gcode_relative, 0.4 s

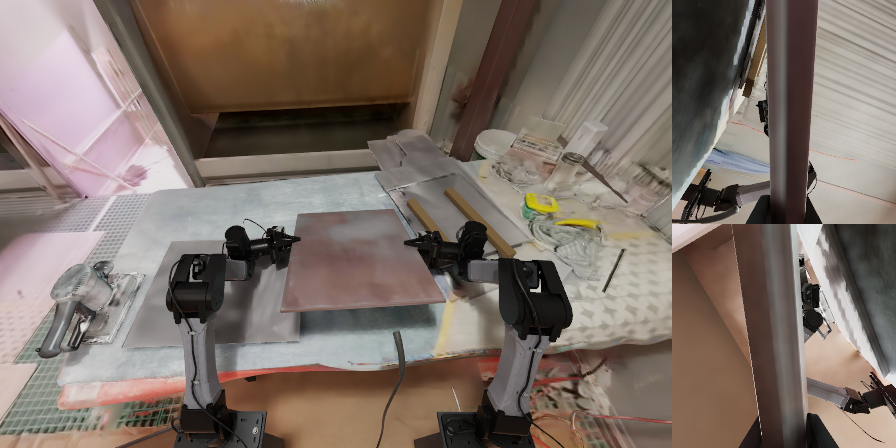R 439 -181 150, 15 99 0, -45 7 -89, 24. L 481 165 126, 18 -98 0, 37 7 93, 16. Camera -54 19 825, 66 2 -75, 1 -100 -2

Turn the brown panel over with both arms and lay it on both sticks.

T1 G91 G1 X-5.4 Y4.6 Z5.8 A0.4 B2.3 C1.9 S22.5
T2 G91 G1 X-4.7 Y-8.8 Z-1.6 A0.0 B0.2 C-1.6 S0.0
